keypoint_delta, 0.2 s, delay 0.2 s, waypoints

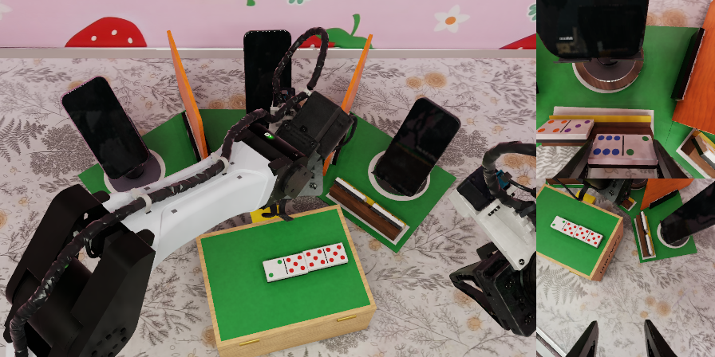R 218 544 226, -37 82 43, 77 1 63, 44. L 21 703 451, 1 83 56, 100 -1 1, 53. Camera 759, 0 85 53, 100 0 0

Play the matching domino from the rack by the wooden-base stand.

R497500501497501496504500503 L479442454505473526527475535
